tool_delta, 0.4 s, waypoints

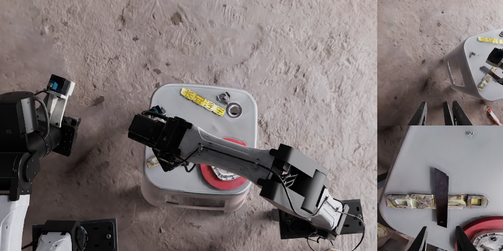R -25 1019 127, 1 100 0, 87 -1 49, 38. L -250 834 179, 19 84 52, 94 0 -35, 34. Camera 1065, 0 98 19, 100 0 0

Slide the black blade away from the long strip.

R495502535500499500499 L500500500500500500502
